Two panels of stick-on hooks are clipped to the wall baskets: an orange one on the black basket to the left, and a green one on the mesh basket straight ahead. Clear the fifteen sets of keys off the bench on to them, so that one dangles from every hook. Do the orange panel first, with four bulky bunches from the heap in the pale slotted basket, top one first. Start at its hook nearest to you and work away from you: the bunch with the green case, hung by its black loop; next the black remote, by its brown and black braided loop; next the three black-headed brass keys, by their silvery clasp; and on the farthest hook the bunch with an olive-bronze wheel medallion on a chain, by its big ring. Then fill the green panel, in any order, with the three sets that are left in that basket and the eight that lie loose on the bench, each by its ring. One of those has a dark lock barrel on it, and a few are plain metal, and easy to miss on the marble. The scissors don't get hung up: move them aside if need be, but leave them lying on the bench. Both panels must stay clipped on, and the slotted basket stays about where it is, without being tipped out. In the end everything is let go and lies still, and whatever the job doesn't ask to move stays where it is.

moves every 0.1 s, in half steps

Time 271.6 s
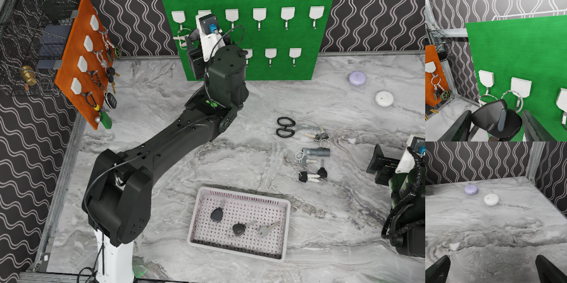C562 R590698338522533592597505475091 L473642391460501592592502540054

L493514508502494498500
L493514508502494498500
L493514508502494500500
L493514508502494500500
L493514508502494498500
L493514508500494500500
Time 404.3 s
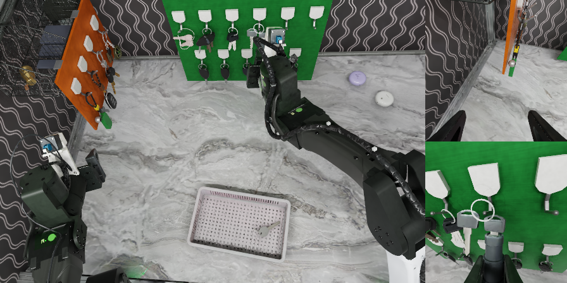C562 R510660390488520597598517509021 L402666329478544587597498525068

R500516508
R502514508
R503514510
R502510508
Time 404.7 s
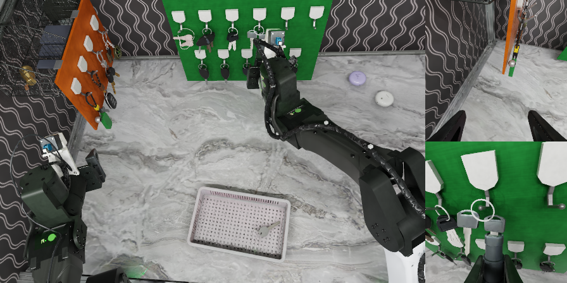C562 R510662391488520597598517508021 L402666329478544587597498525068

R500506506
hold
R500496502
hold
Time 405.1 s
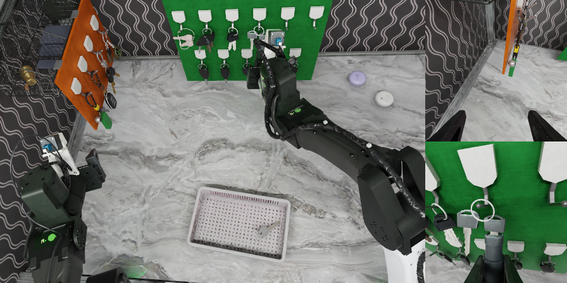C562 R510663392488520597598517508021 L402666329478544587597498525068

hold
hold
R500498500502500500516
R500498500502500500516
R500500500500500498510
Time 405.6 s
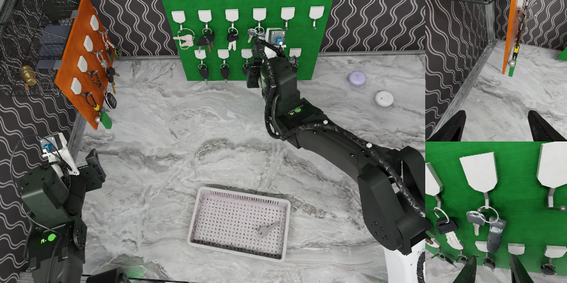C562 R510662392488518598598518509035 L402666329478544587597498525068

R500506498
R500510498
R502512498
R502512498
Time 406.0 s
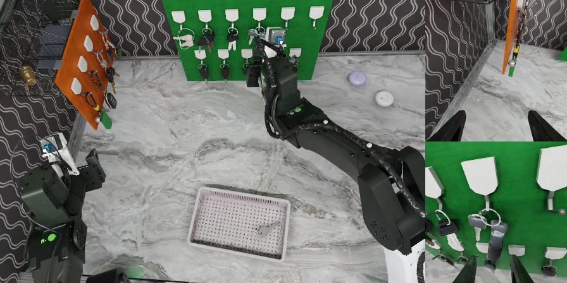C562 R510661392488517598598518509036 L402666329478544587597498525068

R502512498
R502512498
R502512498
R502512498
R500512498
R500512498
R500512498
R502512498
R502512498
R500510498
R500510498
R500510498
R502508498
R502508498
R500508498
R500508498
R500508498
R502508498
R502508498
R500508498
R500508498
R500508498
R500508498
R500506498
R502492472
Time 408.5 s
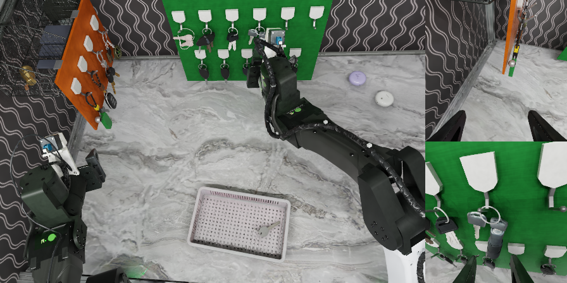C562 R510662392488519597598517509036 L402666329478544587597498525068

R503476448
R505464422498498496500
R504436408500496496500
R498432398499486484500
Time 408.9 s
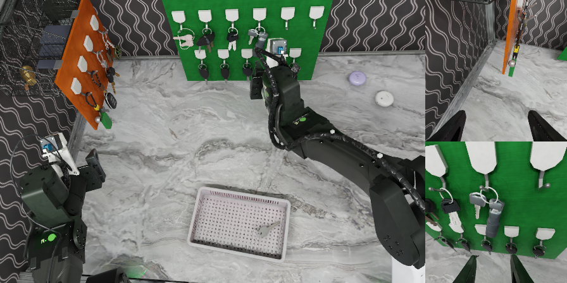C562 R511662383487524596599514510036 L402666329478544587597498525068

R498450396494480472500
R497492394483470453500
R491526392474462441500
R487546387470454434500
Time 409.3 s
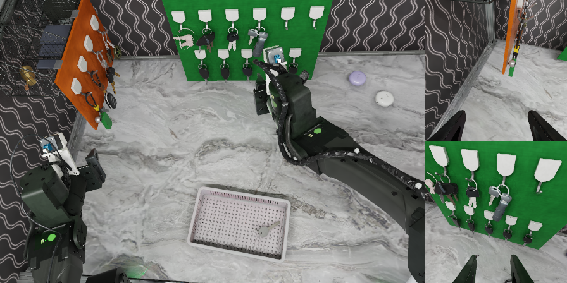C562 R511658369480533592597495522036 L402666329478544587597498525068

R487554381470450432500
R488556376470446434500
R490556376470444434500
R490558374470440436500
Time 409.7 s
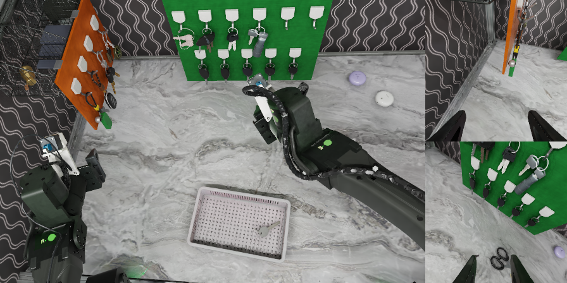C562 R509664353472552581583471547036 L402666329478544587597498525068

R492562372470438436500
R496568370468436438500
R498572368468436440500
R502572368468434442495
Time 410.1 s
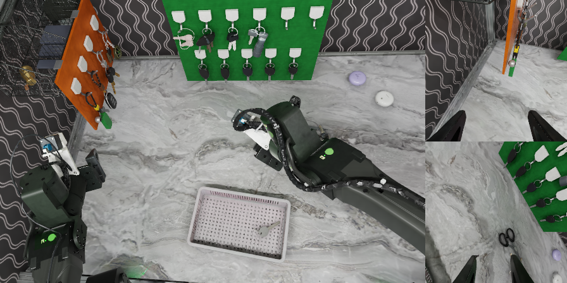C562 R507672337469571563555459573035 L402666329478544587597498525068

R504572366468432444495
R506574363469430446494
R507574363467430448494
R509578361465428450494
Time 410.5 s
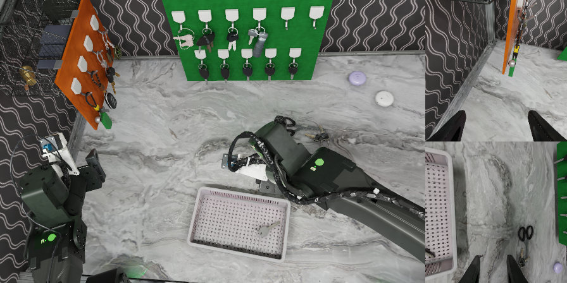C562 R505681321471586543517460590027 L402666329478544587597498525068

R511582361463428452494
R514586375463436456494
R519592387463446456494
R525590416468464462500
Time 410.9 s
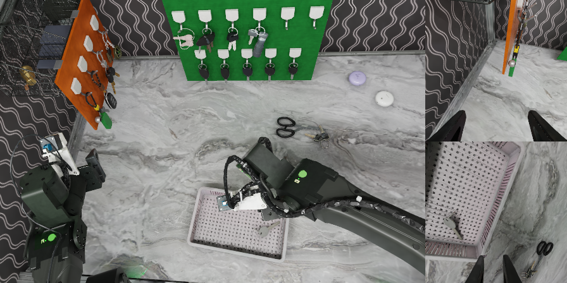C562 R504690307477594524483472594019 L402666329478544587597498525068

R528582438472478468500
R529574454474488474500
R528572460476492475500
R528572460476494475500
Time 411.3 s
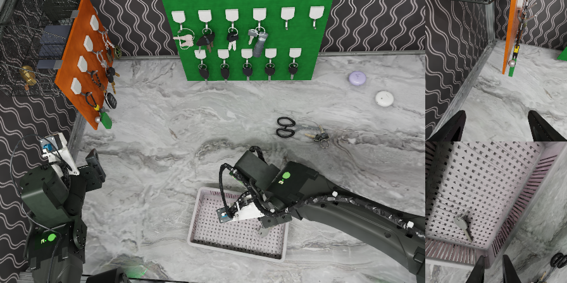C562 R505698304485597517476480595018 L402666329478544587597498525068

R530570460474496476500
R528570460474496476500
R528568460476496475500
R526548464481498481500
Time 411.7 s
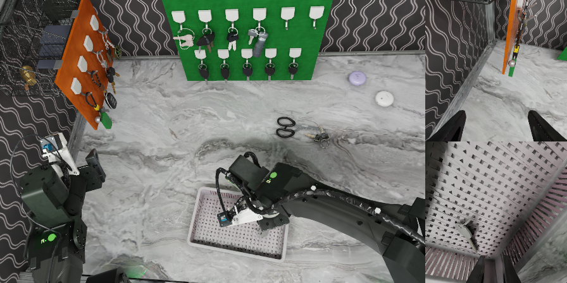C562 R506708303493599509474490596018 L402666329478544587597498525068

R524528466485498485500
R522514469487498489500
R522514469487498491500
R520514469487498491500
R520514469487498491500
R522514469487498491500
R522512469487498491500
R522514469487498491500
R522514469487498491500
R522512469487498491500
R522512469487498491500
R522514469487498491500
R522514469487498491500
R522512469487498491500
R522512469487498491500
R522514469487498489500
R522514469487498489500
R522512469487498491500
R522512469487498491500
R522512469487498491500
R522512469487498491500
R522514469487498489500
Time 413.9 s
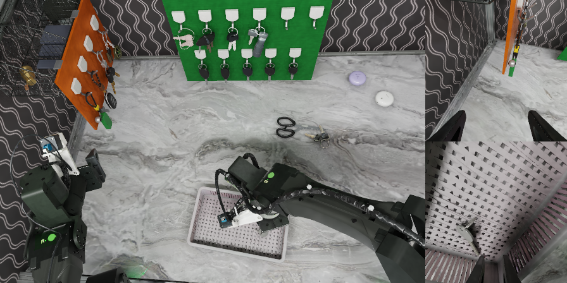C562 R506709302494600507473492596018 L402666329478544587597498525068

R520512471489498491500
R517510477492498493500
R513510481494498492500
R511508483494498494500
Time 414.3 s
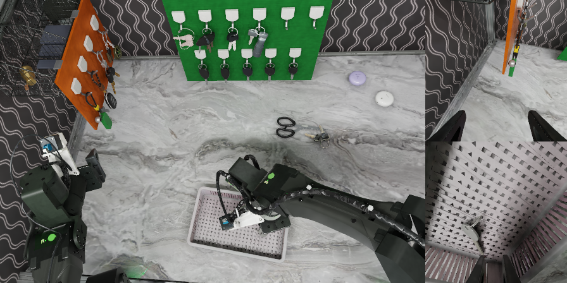C562 R507710301496600505473494596018 L402666329478544587597498525068

R511508483494498494500
R509508483494498494500
R509506483496498494500
R509506485496498494500
R509506485496498494500
R509508485496498494500
R511508485496498494500
R511506485496498494500
R511508485496498494500
R511506485496498494500
R511506485496498494500
R511506485496498494500
R511506485496498494500
R509506485496498494500
R509506487496498494500
R507504492
R506504496
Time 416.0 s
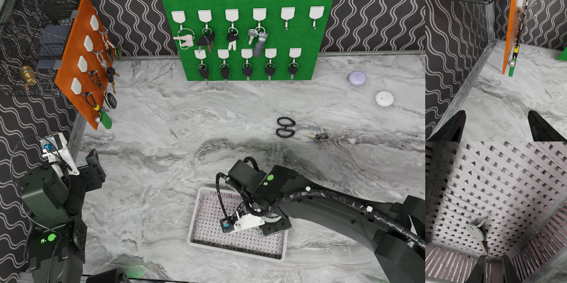C562 R508710300497600504472495596018 L402666329478544587597498525068

R506504496
R504504496
R504504496
R508508494
R509514489496500494500
R509514489496500494500
R507516492496500494500
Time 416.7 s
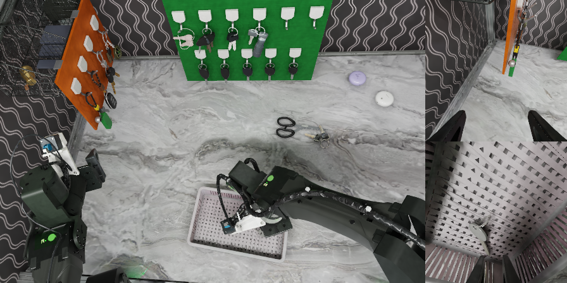C562 R509711299498600503472496596018 L402666329478544587597498525068

R509520489494500492500
R509520487494500492500
R507516490496500494500
R507510492
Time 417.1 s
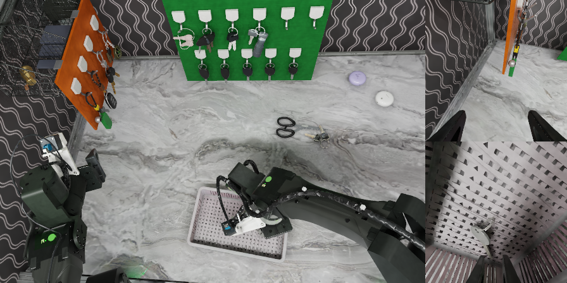C562 R509713298500600502472498596018 L402666329478544587597498525068

R506506494
R504506496
R504504496
R504506496
R504506496
R504504496
R504504496
R504504496
R504506496
R504506496
R504504496
R504504496
R504504496
R504504496
R504504496
R504504496
R504504496
R504504498
R502504498
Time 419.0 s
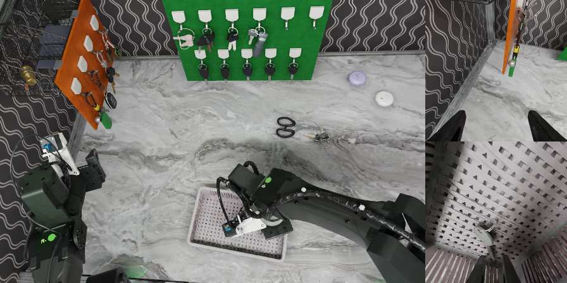C562 R510713298501600501471499596018 L402666329478544587597498525068

hold
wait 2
R502506498498502498500
R504512498496502496500
R504514498
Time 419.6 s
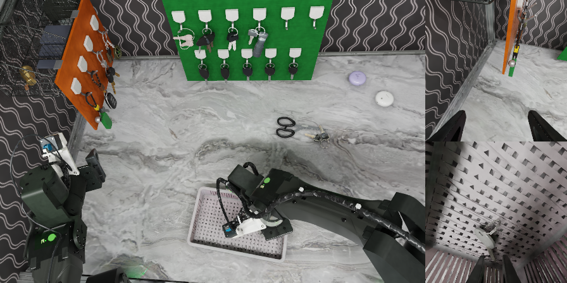C562 R510714297502600500472500596018 L402666329478544587597498525068

R506514498496500496500
R504512498496500496500
R504512498
R504514498496502496500
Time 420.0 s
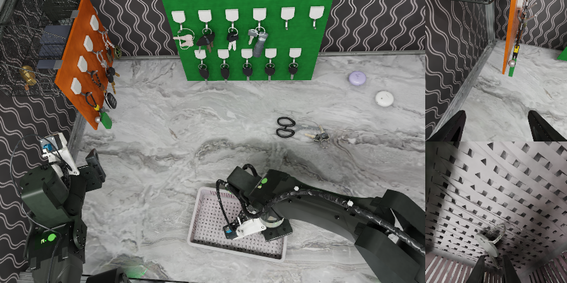C562 R511717297505600498472503596018 L402666329478544587597498525068

R504514498496502496500
R504514498
R502508498
R500500500500500500500
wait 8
R502504500498500498495
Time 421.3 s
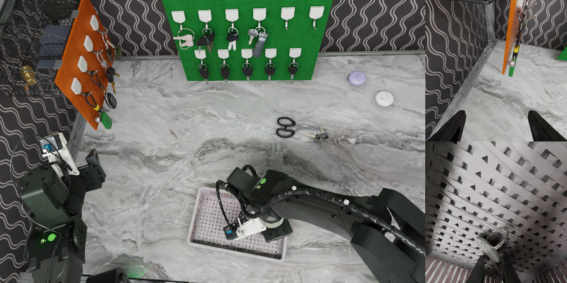C562 R511718296506600497472504596017 L402666329478544587597498525068

R504510498498500498495
R504510496498500498494
R504510496498500496495
R504510496496500496495
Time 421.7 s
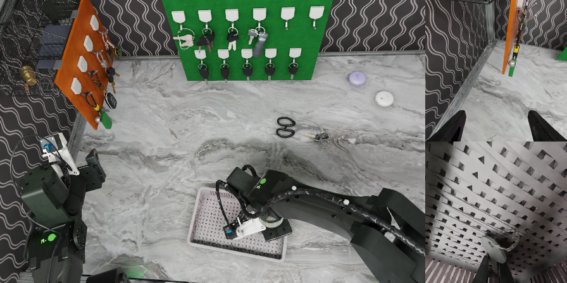C562 R511718297506600498472503596010 L402666329478544587597498525068

R504508494496500496495
R504508494496500496495
R506508494496500496495
R506508494496500496495
R506508494496500496507
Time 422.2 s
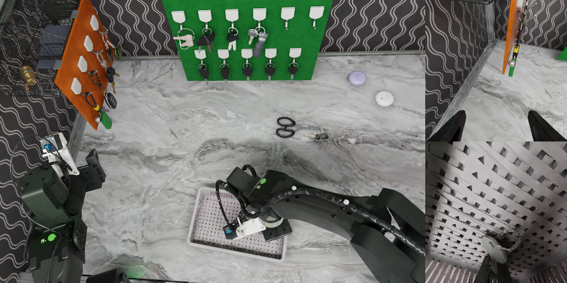C562 R511718297506600498472503596008 L402666329478544587597498525068

R506508494
R506508494
R490478501502500506500
R474448506511500515500
R463418510517500523500
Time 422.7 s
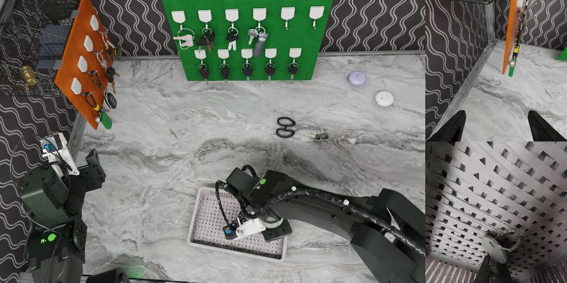C562 R510717296505600498471503596008 L402666329478544587597498525068

R453388517524500533500
R455374523526502536500
R462374526528502536500
R471408522520502527500
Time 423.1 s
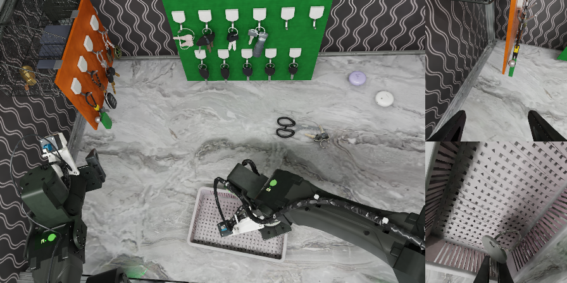C562 R506704297493599508471490595008 L402666329478544587597498525068

R479438515513502519500
R483458515511502513500
R483464513509502513500
R483464515509502513500
R483464515509502513500
R483464515509502513500
R483464515509502513500
R483464515509502513500
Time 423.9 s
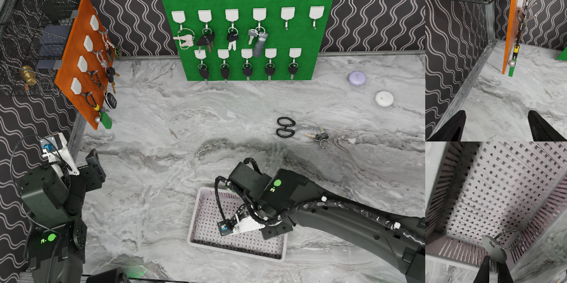C562 R506702297491599509472489595008 L402666329478544587597498525068

R483464513509500511500
R485470513509500509500
R491484509504500506500
R496496504
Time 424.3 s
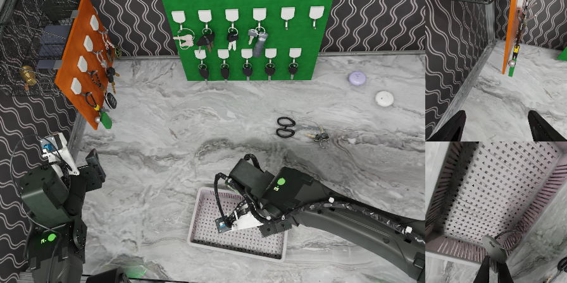C562 R504698299487598512473485595008 L402666329478544587597498525068

R496498504
R496498504
R496498504
R496498504
R496498504
R496498504
R496498504
R496498504
R496498502
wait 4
R504476528505516520500
R510452558508532540500
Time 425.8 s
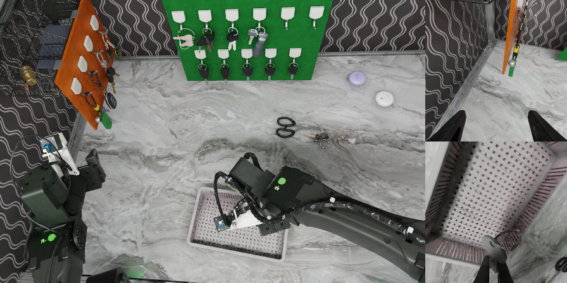C562 R504696301483598514476482595008 L402666329478544587597498525068

R513432579512544557500
R517426587512550563500
R507432584512546565500
R499436582510542567500
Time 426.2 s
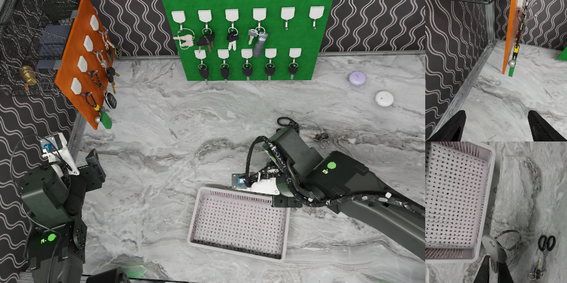C562 R508684315460587529508472596008 L402666329478544587597498525068

R497434588512540571500
R498426592515540575500
R496418598517538579500
R496410602521534583500
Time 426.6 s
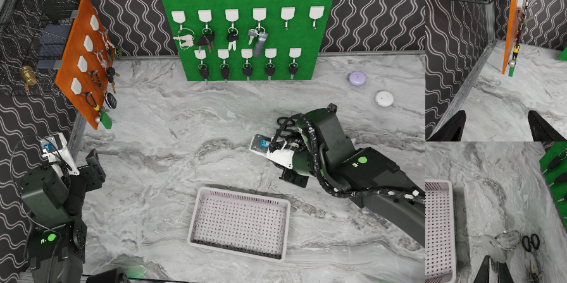C562 R511675329443569545539475589008 L402666329478544587597498525068

R497402608525530585500
R499396610529526586500
R499390616534522588500
R501396620536518588500
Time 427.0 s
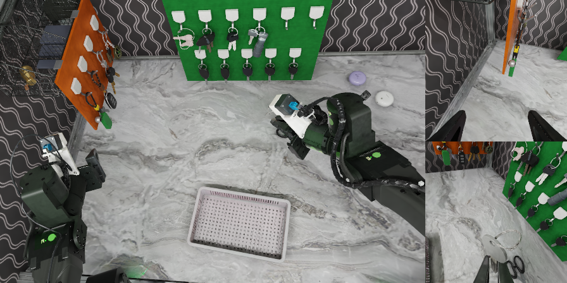C562 R513663346431538562561485577008 L402666329478544587597498525068

R508402626537512586500
R514396625543508585500
R520382627551502583500
R522358629561498582500
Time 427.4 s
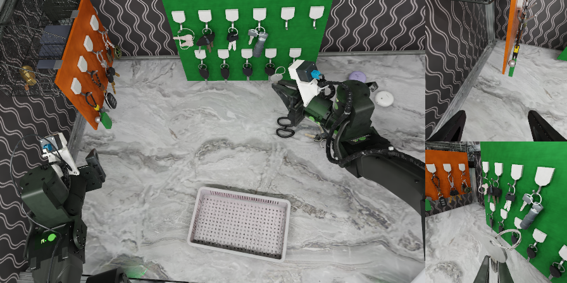C562 R515659365429509570570500572008 L402666329478544587597498525068

R521366613558498567500
R522394593549496551500
R516438571534496532500
R514472567521498521500
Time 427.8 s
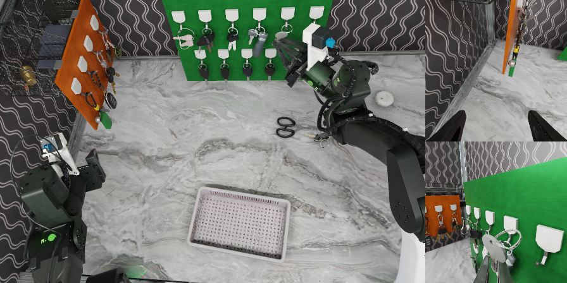C562 R517645386430474567569503573008 L402666329478544587597498525068

R513502551513500511500
R513516541506500508500
R510520529504502506500
R510518527504502506500
